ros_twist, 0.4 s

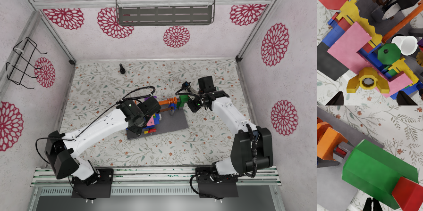R 353 -193 119, 36 32 -88, 67 -75 0, 0. L 229 60 158, 24 2 -97, 83 -52 19, 64. Camera -42 -35 905, 44 1 -90, -1 -100 -2

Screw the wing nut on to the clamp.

right_twist: {linear: {x: 0.000, y: 0.000, z: 0.000}, angular: {x: 0.00, y: 0.00, z: 0.00}}
right_gripper: {position: 0.000}
left_twist: {linear: {x: 0.003, y: 0.005, z: -0.024}, angular: {x: 0.03, y: 0.02, z: 0.00}}
left_gripper: {position: 0.065}
